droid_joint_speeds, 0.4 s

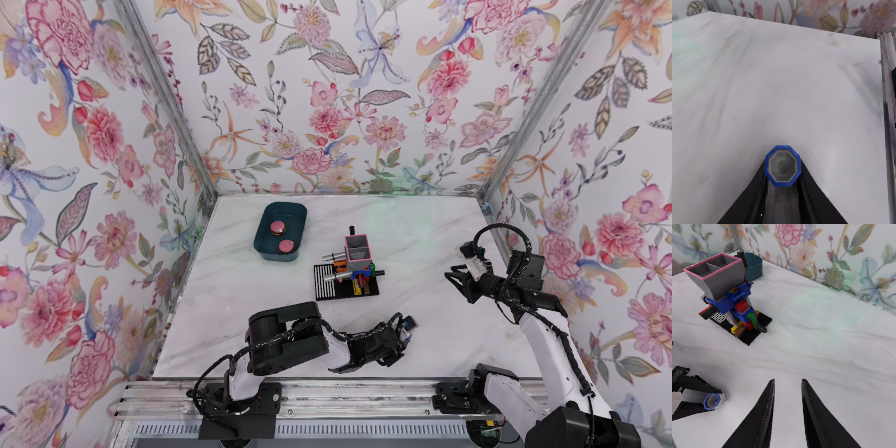R joints -14 55 40 -33 -41 -37, 270 -257 187, 64 51 -57, 63 -78 0, 27. L joints -74 114 43 38 -9 -6, 151 -134 23, 39 -75 -54, -89 -45 -1, 29. Camera -124 71 882, 63 -1 -77, 0 -100 1

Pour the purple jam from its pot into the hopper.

[0.00, 0.00, 0.00, 0.00, 0.00, 0.00, 0.71, -0.01, 0.04, 0.00, 0.04, 0.00, 0.00, 1.00]
